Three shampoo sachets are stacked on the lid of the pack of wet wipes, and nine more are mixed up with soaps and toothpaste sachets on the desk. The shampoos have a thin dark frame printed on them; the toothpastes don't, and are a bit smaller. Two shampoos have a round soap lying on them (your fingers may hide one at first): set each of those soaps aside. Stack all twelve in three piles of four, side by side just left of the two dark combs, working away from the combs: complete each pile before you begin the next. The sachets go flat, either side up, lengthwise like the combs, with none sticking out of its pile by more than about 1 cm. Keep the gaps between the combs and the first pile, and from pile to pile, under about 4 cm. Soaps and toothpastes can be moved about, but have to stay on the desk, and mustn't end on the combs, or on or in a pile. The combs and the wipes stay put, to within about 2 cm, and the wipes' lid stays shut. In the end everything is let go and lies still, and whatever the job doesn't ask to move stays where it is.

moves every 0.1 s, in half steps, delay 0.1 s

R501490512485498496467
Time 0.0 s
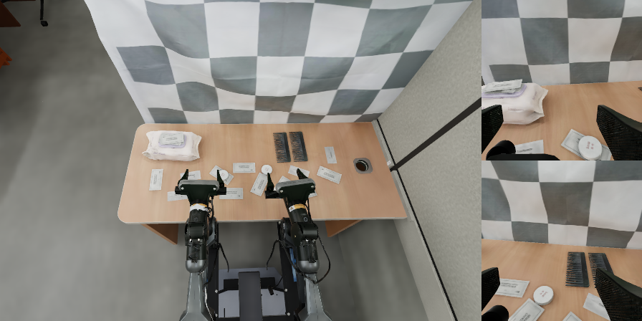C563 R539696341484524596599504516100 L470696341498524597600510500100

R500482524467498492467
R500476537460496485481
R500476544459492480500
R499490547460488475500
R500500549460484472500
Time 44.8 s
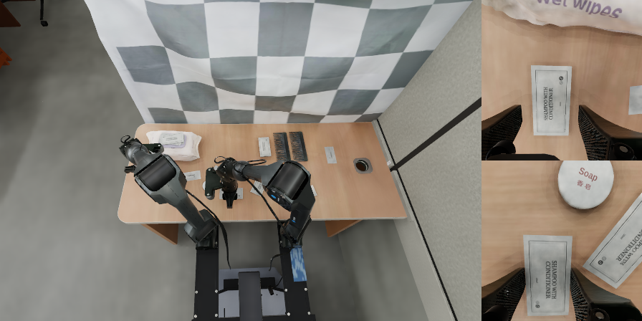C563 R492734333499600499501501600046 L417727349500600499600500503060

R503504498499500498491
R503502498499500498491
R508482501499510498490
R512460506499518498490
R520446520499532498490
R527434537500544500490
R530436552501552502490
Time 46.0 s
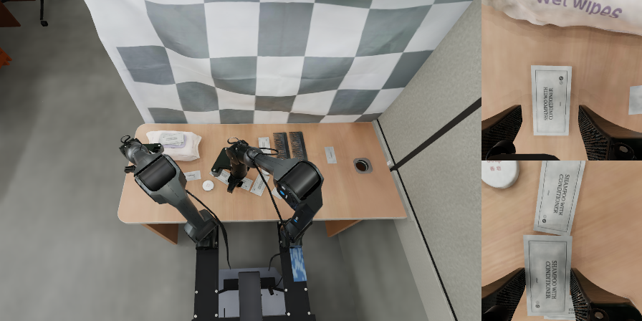C563 R502725344499600498545503589046 L417727349500600499600500503060

R546484571503552500490
R547486570503552500490
R547486570503552498490
R547486570503552498490
R549486568503552498490
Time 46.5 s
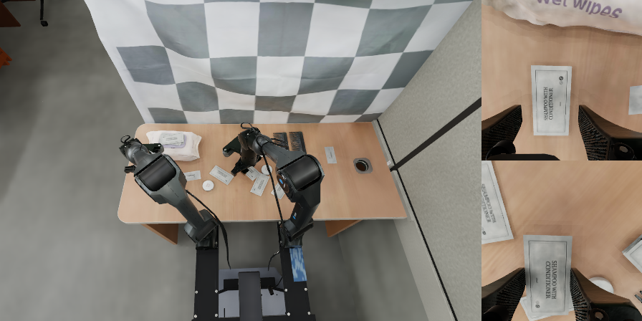C563 R511724358498600498576502565046 L417727349500600499600500503060

R549486568503552500490
R550488567503552500490
R550488567502552499490
R535486549502536499490
R531488544503534498490
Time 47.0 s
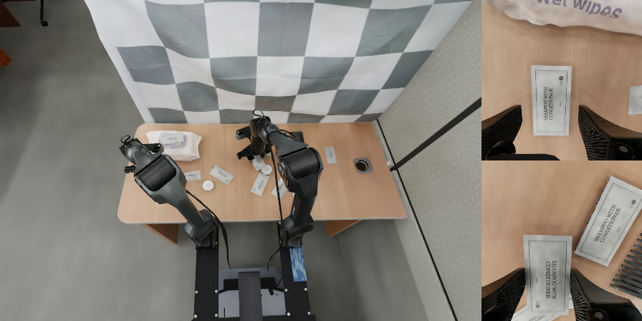C563 R519725369498600499593502538046 L417727349500600499600500503060

R532490541503530498490
R533490543503532498490
R526488533503524498490
R523488528502520499490
R521488526502516499490
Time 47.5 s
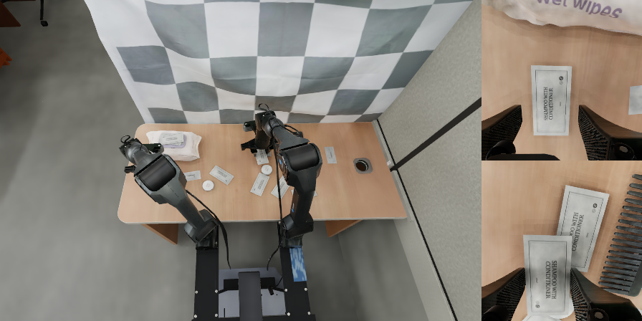C563 R524726375499600499598502519046 L417727349500600499600500503060

R521488526502516499490
R519488526504516499490
R517488524504516499490
R517488524504516499490
R517488524504516499490
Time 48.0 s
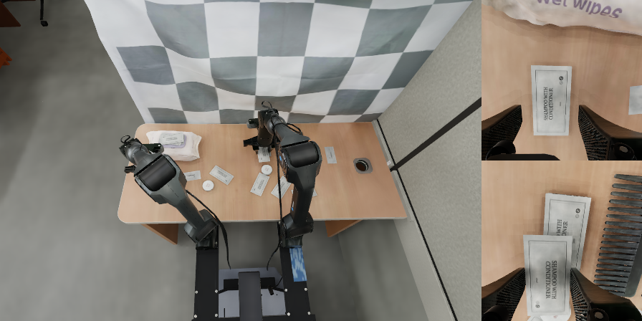C563 R526727378499600498599502511046 L417727349500600499600500503060

R513486522503512498490
R510486517503508498490
R508484514
R508484511
R508484511
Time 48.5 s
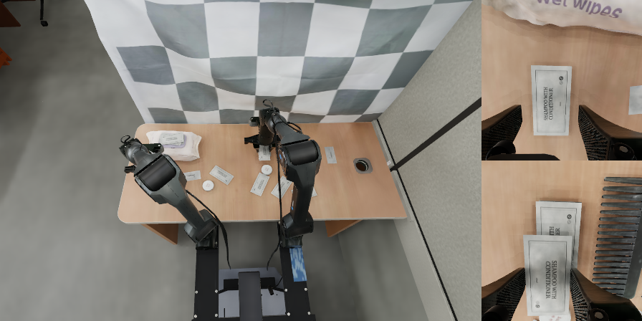C563 R527727379499600499600501506046 L417727349500600499600500503060

R510484510
R507486507
R505490504
R502494503
R501494502
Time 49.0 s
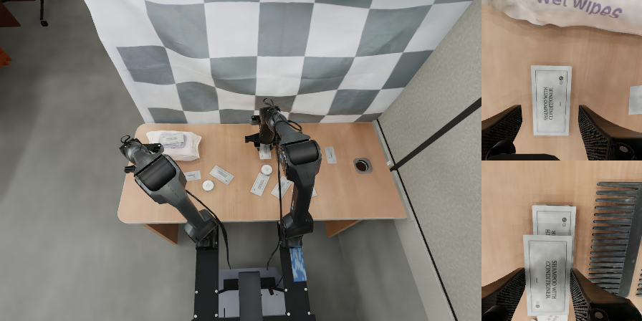C563 R528726380500600499600500505046 L417727349500600499600500503060

R501496502
hold
hold
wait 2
R500506514 L500508500500502500500
R503510525501498502490 L500516500
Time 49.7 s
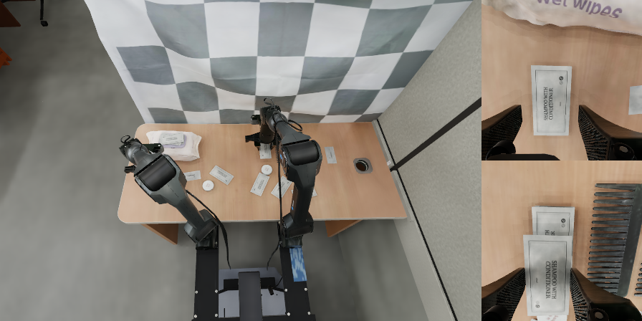C563 R528725381500600500600500504046 L417727349500600499600500503060

R504516529 L500520500
R503520525 L502520499
R501520522 L502518496
R500516517500498503490 L502516496
R501516512 L504518495
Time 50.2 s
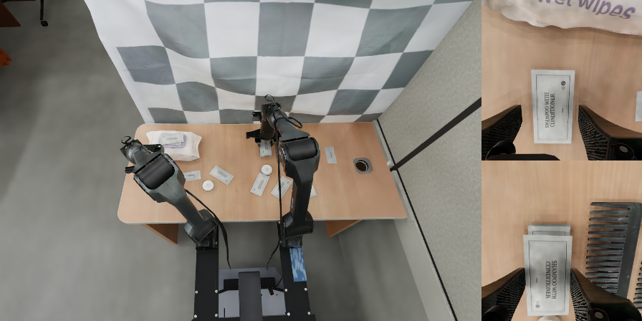C563 R529727386499600501600501504046 L416730350500600500600500502060

R499518506 L505520497
R496522505 L505522497
R493520505 L505520497
R493516505 L504514495
R493512505 L505508494
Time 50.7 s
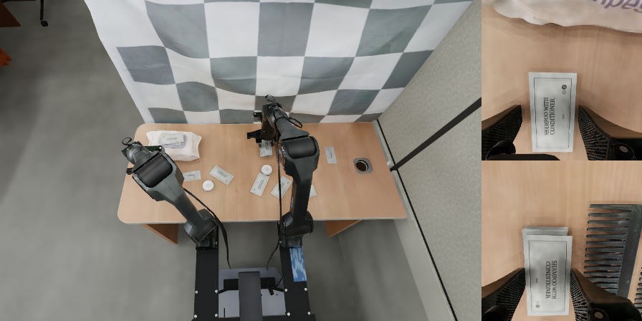C563 R530729386499600500600501504046 L416732350500600500600500502060

R493510505 L505506494
R495510503 L507504495
R495508503 L507504495
R496506501 L505504494
R497504500 L504504495
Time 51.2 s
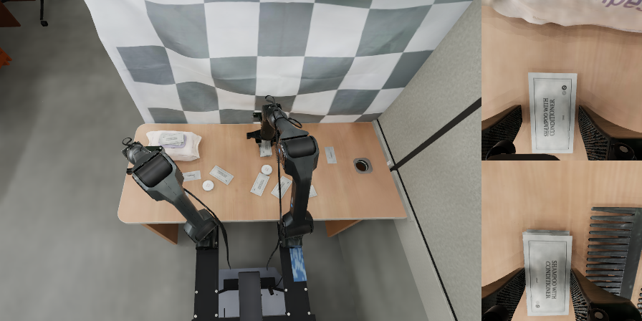C563 R529730387499600500600501505046 L416733350500600500600500502060

L504504495
L504504495
L505504497
R500500497497500500516 L505504497498502497476
R500500497497500500516 L505504497498502497476
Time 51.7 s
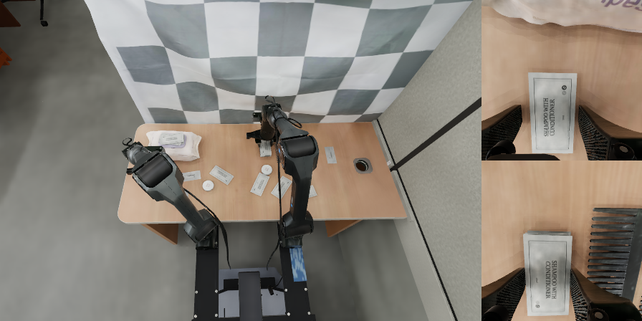C563 R529730387498600501600502505047 L416733350499600500600501502054

R502500499497500500511 L503504498499500498487
L500504497499500498490
L500504497499500498490
L500504497499500498490
R504478492500508500500 L508480497
